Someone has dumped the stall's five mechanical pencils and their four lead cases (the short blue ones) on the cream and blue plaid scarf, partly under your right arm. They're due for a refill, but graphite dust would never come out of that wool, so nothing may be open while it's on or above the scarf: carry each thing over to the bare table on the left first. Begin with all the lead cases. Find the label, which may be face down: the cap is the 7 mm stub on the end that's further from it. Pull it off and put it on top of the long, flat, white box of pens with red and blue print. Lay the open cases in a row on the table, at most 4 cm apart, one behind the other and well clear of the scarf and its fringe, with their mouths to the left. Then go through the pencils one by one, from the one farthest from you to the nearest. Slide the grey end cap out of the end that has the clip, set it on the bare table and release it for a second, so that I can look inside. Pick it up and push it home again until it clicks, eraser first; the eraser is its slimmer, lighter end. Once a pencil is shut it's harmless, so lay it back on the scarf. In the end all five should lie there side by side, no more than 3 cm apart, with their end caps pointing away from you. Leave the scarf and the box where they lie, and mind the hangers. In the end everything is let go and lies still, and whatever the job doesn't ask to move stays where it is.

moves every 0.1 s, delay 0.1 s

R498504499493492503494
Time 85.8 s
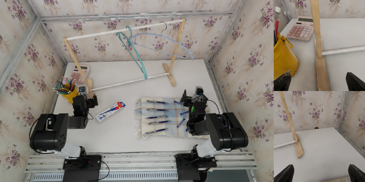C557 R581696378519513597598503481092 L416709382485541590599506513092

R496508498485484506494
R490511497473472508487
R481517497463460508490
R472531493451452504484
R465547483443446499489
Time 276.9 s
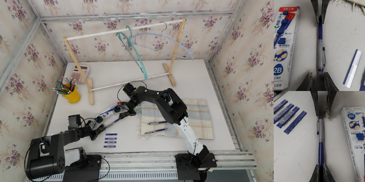C557 R469727348438566458445501583008 L446728334565563542555499417021

R502503500 L501499499
R502503500
R502502500
R502502500
R502502500
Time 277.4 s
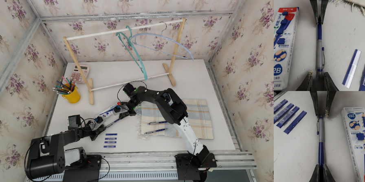C557 R469727348438566458445501583008 L446728334566562542555499416021

R502502500 L501500499
R502502500 L502499498
R502502500 L502499498
R502502500
R502502500
R502502500
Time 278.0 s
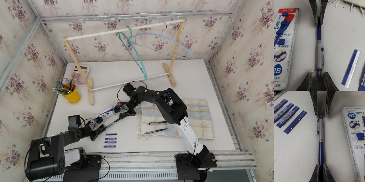C557 R469727348438567458445501583008 L446728334566562543555500416021

R502502500 L501500500499500500495
R502502500 L500500500499500500495
R502502500 L500500500499500500493
R502502500 L500500500500499500493
R502502500 L499500501500500501494
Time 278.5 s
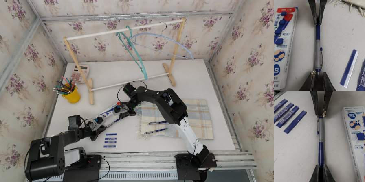C557 R469727348439567458445501583008 L446728333566562542555498416012

R502502500 L499500501501500501495
R502502500 L499500501500500501495
R501501501 L499500501501500501495
R501501501 L499500501501500501495
hold
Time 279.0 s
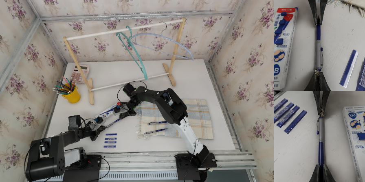C557 R469728348439567458445502583008 L446728333566562542555498416005

hold
L496501499500500501506
L492501497
L493501496
L492501495
L492501496
L491501495
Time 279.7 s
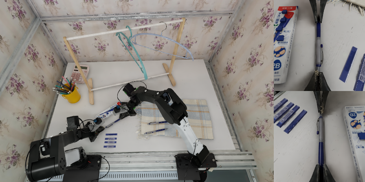C557 R469728348439567458445502583008 L444728332566562542555498417005

L492500495
L492501495
L493500495
L496500496
L499500496
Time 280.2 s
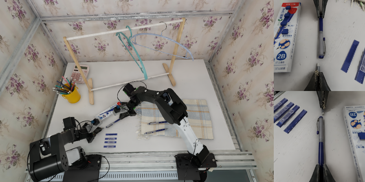C557 R469728348439567458445502583008 L441728331564563544556501417005

L501500497
L500500497
L500500498
L500500498
hold
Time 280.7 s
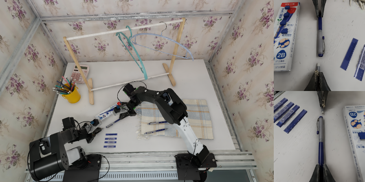C557 R469728348439567458445502583008 L441728331565563543554501416005

hold
hold
hold
hold
hold
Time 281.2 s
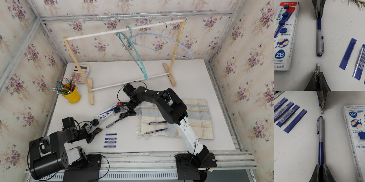C557 R469728348439567458445502583008 L441728330566563542554499416005

hold
R500500500501500499494 L500500500500500500515
R500500500502500498494 L500500500500500500515
R500500500502500498494 L500499500501500500510
hold
hold
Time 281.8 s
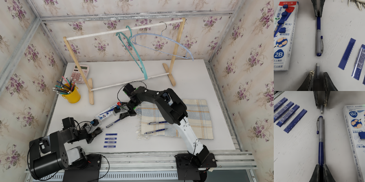C557 R469728348439568458445502583008 L441728330566563542554499416019

L500499501
hold
hold
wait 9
L501501499499500499495
L501500500499500499495
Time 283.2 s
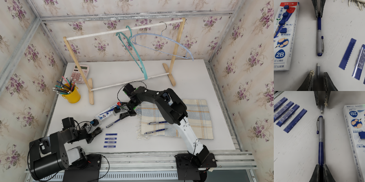C557 R469728348439568458445502583008 L441728330566562542554499416018

L501500500499500499493
L501500500499500499494
L501500500499500499495
L501500500500500499495
L500500500500500500495
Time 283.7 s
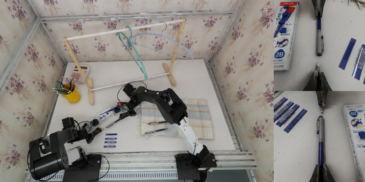C557 R469728348439568458445502583008 L441728330566562542554499416005

L500500500500500500495
hold
hold
L500496500496500506506
L499492500492500512500
L498491501488499519500
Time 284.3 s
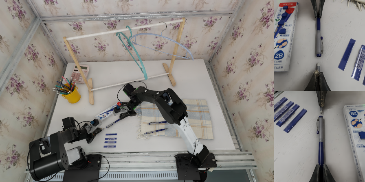C557 R469728348439568458445502583008 L442727330565564540552500414005

L494495502484496523500
L492501499480494525500
L490504498479492527500
L488504500485491522500
L488504502491491516500
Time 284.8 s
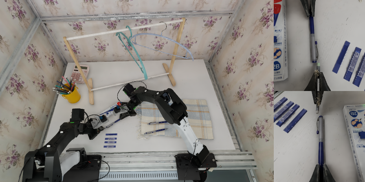C557 R469728348439568458445502583008 L445724330549584525547498412005

L488505503495491510500
L491502505497494507500
L495500508499496506500
L497498510501497505500
L497497510502497504500
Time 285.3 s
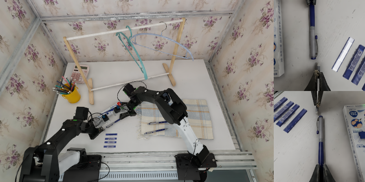C557 R469728348439568458445502583008 L444726329543588521552495415005

L495496511503497504500
L494496511503497504500
L494496510504498504500
L494496510504498504500
L495496509503498503500
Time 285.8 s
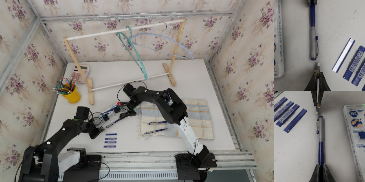C557 R469728348439568458445502583008 L444726330541589522554496416005

L497497507503499502500
L498498504
hold
hold
hold
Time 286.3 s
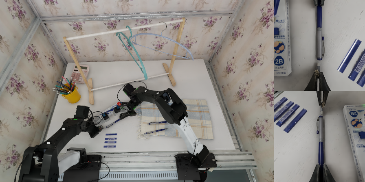C557 R469728348439568458445502583008 L443725332539589525555499416005

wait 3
L502500500
L503501500
L503500501
L503501501
L503501502
L503501502
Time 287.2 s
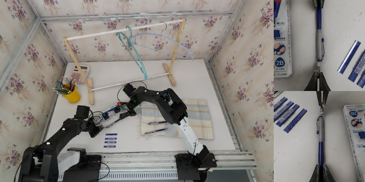C557 R469728348439568458445502583008 L444725332539588525554500416005

L503501502
L503501502
L503501502
L503500503
L503499503
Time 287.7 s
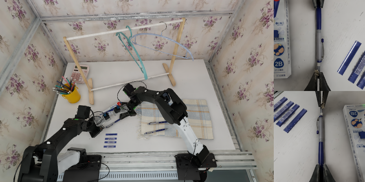C557 R469728348439568458445502583008 L444725332538589525554500416005

L503499503
L503499503
L503499503
L503498503
L502498503
